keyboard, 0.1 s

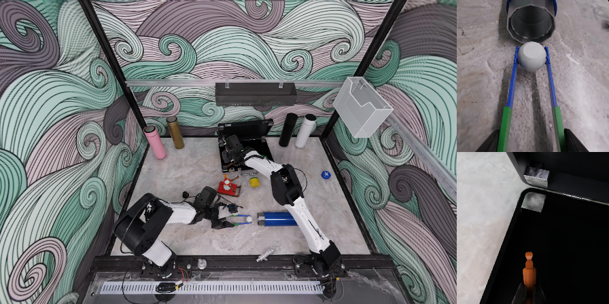R -9 820 684, -30 72 63, 91 3 41, 8. L 9 843 314, 77 64 1, 1 0 -100, 53. Camera 876, 0 76 65, 100 1 0

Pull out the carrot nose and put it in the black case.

R> f2 x8 L> x10
